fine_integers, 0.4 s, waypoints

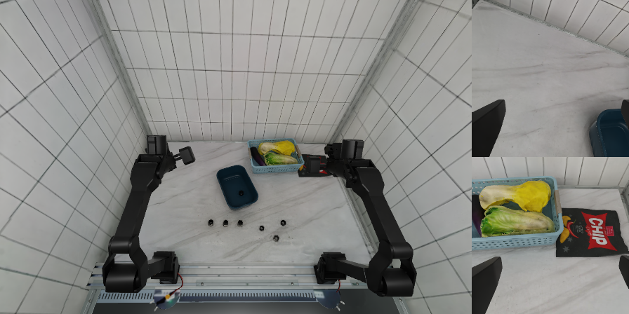R 350 -304 292, 77 0 -64, 1 -100 1, 86. L 356 298 288, 76 -2 -65, 22 -93 28, 85. Camera -143 68 880, 66 -2 -75, 0 -100 2
35019,-30391,29214,28355,274,13350,8600,35555,29812,28781,26692,4781,12231,8535

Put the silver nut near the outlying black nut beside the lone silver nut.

31495,-21066,19553,31263,2521,9134,8600,35431,29898,29018,26660,4716,12364,8589
